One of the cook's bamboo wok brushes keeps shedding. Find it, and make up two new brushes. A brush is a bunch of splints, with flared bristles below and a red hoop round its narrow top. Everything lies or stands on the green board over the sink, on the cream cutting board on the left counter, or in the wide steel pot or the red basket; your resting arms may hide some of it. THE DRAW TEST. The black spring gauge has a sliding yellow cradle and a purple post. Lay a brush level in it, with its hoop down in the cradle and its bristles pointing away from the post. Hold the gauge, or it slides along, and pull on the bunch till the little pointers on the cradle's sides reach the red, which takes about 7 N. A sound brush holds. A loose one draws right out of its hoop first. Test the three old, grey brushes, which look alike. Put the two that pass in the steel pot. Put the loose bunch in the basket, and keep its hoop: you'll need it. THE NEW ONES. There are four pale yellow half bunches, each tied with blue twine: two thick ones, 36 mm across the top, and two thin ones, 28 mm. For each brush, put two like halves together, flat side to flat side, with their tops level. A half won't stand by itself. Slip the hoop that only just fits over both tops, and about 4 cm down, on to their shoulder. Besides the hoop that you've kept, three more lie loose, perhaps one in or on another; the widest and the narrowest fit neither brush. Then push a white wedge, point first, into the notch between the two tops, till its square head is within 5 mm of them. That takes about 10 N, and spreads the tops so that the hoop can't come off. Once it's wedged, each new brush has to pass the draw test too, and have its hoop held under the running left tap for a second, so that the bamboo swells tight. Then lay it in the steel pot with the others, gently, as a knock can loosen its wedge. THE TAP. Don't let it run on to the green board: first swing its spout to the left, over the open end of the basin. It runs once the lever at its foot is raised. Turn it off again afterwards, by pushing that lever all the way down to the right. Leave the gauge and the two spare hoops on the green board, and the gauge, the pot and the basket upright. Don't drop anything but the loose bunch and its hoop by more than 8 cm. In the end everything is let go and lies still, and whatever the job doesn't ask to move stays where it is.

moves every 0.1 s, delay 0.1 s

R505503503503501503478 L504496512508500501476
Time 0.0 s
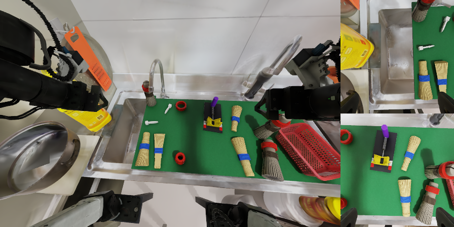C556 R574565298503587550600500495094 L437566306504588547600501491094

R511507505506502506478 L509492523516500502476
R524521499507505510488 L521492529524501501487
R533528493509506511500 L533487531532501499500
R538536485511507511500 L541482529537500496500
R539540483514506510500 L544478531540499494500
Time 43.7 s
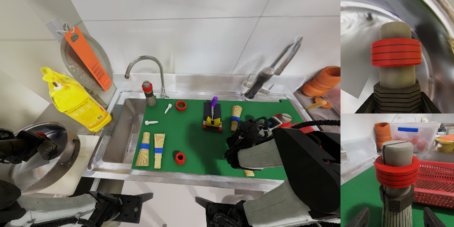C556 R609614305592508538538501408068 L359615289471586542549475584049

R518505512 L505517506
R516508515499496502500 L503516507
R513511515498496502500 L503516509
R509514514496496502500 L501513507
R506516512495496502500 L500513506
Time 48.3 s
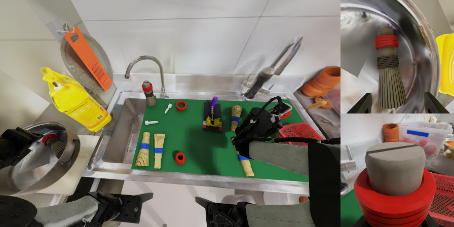C556 R612605315588514545546495411053 L369599285474583549553470579062

R467480522487482509490 L590462492499518487500
R465481515487482510490 L594475506498520489500
R464482510486482511490 L596483516498521490500
R461485504484483512490 L595491520498521492500
R459487500483483513490 L590500517496518493500
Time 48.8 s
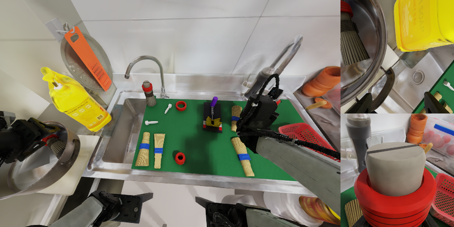C556 R601599321575533558565484425053 L399587289493584553569466563062

R457491495481483514490 L587511512495515495500
R456495491479483514490 L582516509494512497500
R454501488476483515490 L578518506497510499500
R452505485474483516490 L573515508501509501500
R451510482470484518490 L571514510505509502500
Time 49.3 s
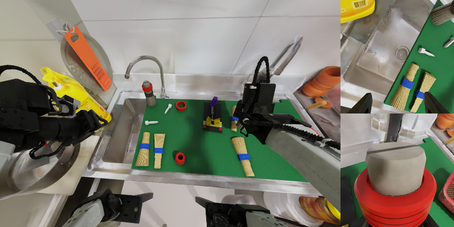C556 R586599321555560559582478447053 L437592297515587547584464540062

R451517479466485519490 L571513514508509501500
R451524476461487521490 L572513517511509500500
R451528470458489523490 L573512520514509498500
R453525468458493525490 L574512523515510496500
R454520468459496526490 L576513525515510494500
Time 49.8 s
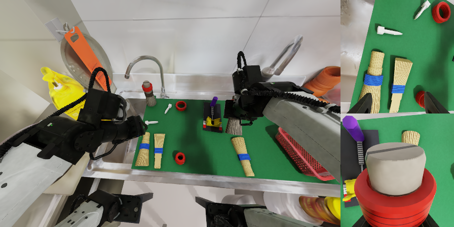C556 R570605318528589535594481473053 L471601299527585545592463514062

R457516472463499524490 L577514524516510493500
R460512474466500523490 L579513522517511491500
R468513485476501517490 L575514520517511491500
R475515495485502513490 L571514519517511491500
R484518493490502507490 L552516512513509494500
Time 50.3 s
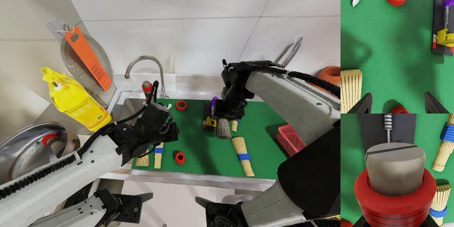C556 R559613317503600501598497480053 L502614302541578546590458490062

R490519490492502504490 L535517506509507497500
R493513490495502502490 L517506506507503499500
R494510490495502501490 L508499507506501499500
R494505492496501501490 L503494507506500499500
R494503493496501501490 L501494506505500500500
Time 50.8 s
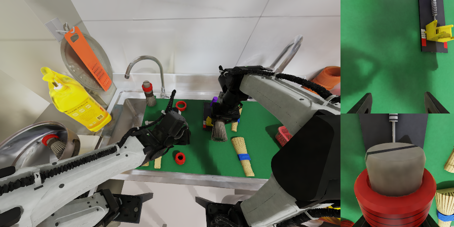C556 R557618316500600496598499479053 L513621303547575546588457481062

R494503493496501501490 L500496504504500500500
R494503492496501501490 L499497503504500501500
R494503492496501501490 L499497503503500501500
R495503493496501501490 L499499501
R498502493496501501490
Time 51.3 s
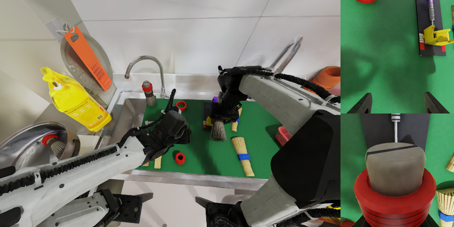C556 R556618316500600497598500479053 L513620304547573549588457480062

R500502494497500500490
R501500495
R501500496
R501499498
hold
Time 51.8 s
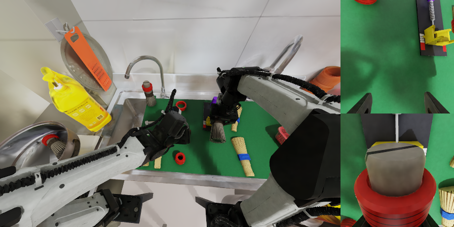C556 R556619315499600494598500478053 L513620304547573549588458479062

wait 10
R501502501
R501505501499500500490
R501507501
R501510501499499500490
R501513501
R502514502
R501515504
R501516506
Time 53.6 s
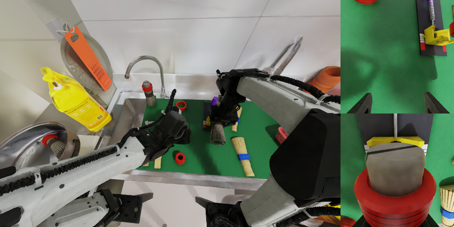C556 R556621313499600491598499478053 L513620304547573549588458479062

R501516505
R501517506
R501517506
R501517506
R501517506
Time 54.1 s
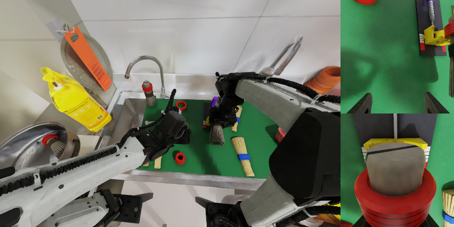C556 R556624313499600491598499478053 L513620304547573550588458479062

R501517506
R501516506502499500490
R501518506503499500490
R500500500500500500490
R500500500
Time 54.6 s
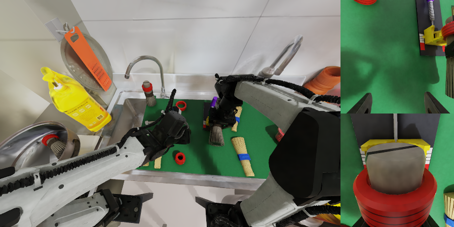C556 R556625313499600492598499478053 L513620304547573550588458479062

R500499502
hold
R500495504
R501491505500499500490
R501488507
R501489508
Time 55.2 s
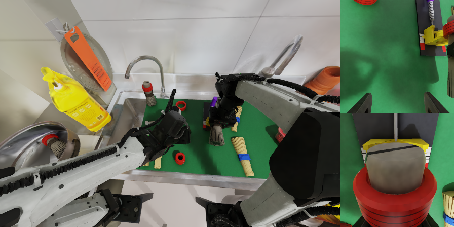C556 R556624313499600492598499478053 L513620304547573550588458479062

R501493506
R501498503
R501501502
R501502502
R501502503
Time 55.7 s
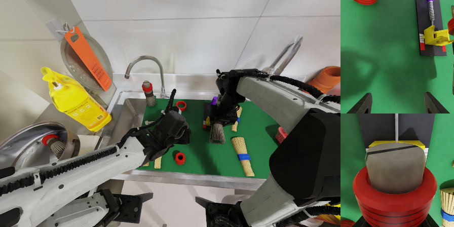C556 R556621314499600493598500479053 L513620304547573550588458479062

R501502504
R501502504
R501500503
R501499502
hold
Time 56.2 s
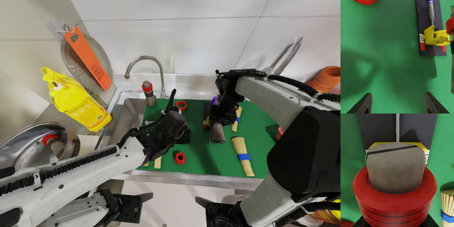C556 R556622315499600492598499479053 L513620304547573550588458479062

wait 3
R502503499
R503506499
R502506499
R502509499
R502512499
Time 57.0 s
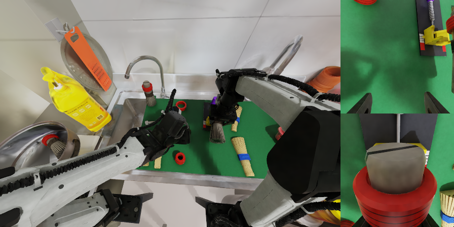C556 R555621315499600492598500480053 L513620304547573550588458479062

R502514499
R502516499
R502517500
R502516501
R502516501
R502516501502500500490
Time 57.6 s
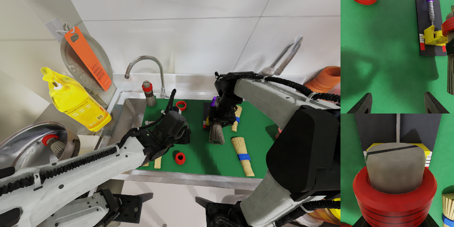C556 R556624315499600491598499480053 L513620304547573550588458479062

R502516501
R502516501504500499490
R502515502506500499490
R502514502506500499490
R502507504507500499490
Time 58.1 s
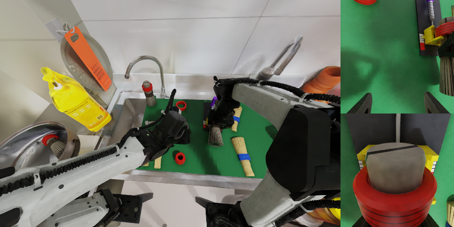C556 R556630314499600491598499481053 L513620304547573550588458479062

R502501506507500499490
R501499505506500499490
R501498505506500499490
R501498505506500499490
R502498505506500499490
R502498505505500500490
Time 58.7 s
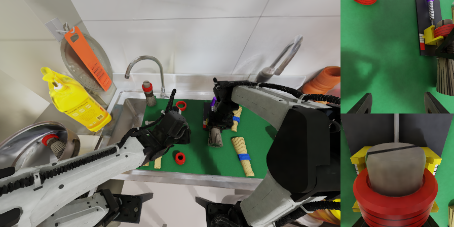C556 R556631314500600493598499481053 L513620304547573549588458479062

R501498505504500500490
R500498503
R500498502
R500498501
R500498500
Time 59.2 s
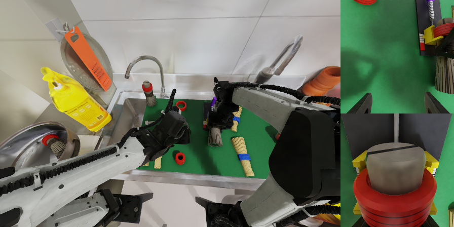C556 R556631314500600496598499481053 L513620304547573549588458479062

R500498499
R500498499
R500498499
R500498500
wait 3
R500499500500501500524 L500500500500500500509
R500499499500501500524 L500500500500500500509
R500499500500501500521 L500500500500500500505
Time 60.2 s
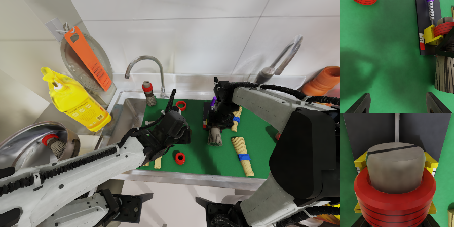C556 R556631315500600498598500481065 L513620304547573549588458479068

hold
R500503499
R500503499
R500490493495500500500 L504498502
R500477488492500500500 L508496504
R501461496497497502500 L516493506500500501500
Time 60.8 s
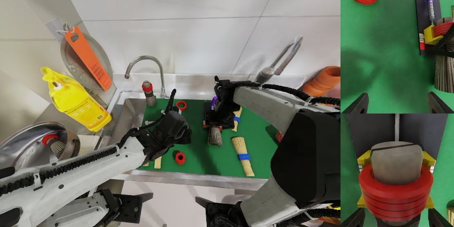C556 R556629315500600498598500481076 L513620304547573549588458479070

R503453504503495504500 L523491510499500502500
R515455511514485507500 L533489515499499503500
R525456517524476508500 L536491516498498505500
R533463518531467508500 L538495515497497506500
R534473520535461507500 L539496514497497507500
